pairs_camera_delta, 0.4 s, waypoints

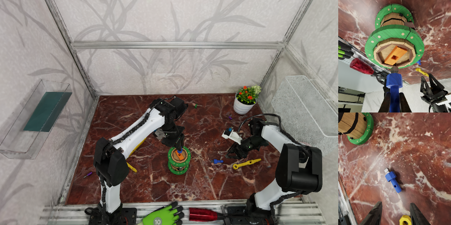R 302 208 873, -59 53 61, 50 -36 79, 38. L 47 155 767, 37 73 57, 50 -68 54, 12. Camera 885, 1 -63 -78

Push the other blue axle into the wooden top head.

R: position x=+1 y=+16 z=+7 rotation rx=+12.7 ry=-15.1 rz=-9.0 grip=+1 | L: position x=+0 y=+0 z=+0 grip=-12
